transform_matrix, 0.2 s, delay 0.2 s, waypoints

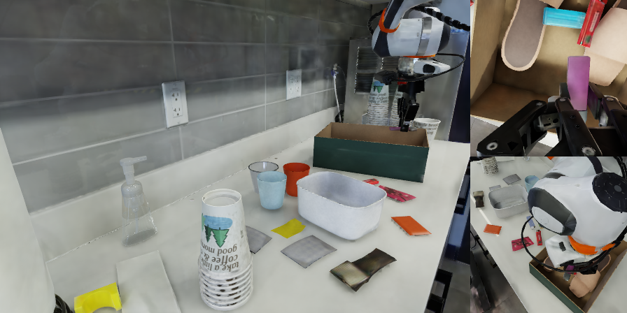R 475 -464 140, 2 2 -100, 61 -80 0, 21. Camera 84 534 373, 75 -58 -32, -62 -79 -4
matrix: 0.796 0.605 0.016 0.475 0.605 -0.796 0.015 -0.464 0.022 -0.002 -1.000 0.140; gripper: 0.021

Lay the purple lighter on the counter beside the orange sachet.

matrix: 0.811 0.584 -0.002 0.470 0.584 -0.811 0.000 -0.462 -0.001 -0.001 -1.000 0.147; gripper: 0.000
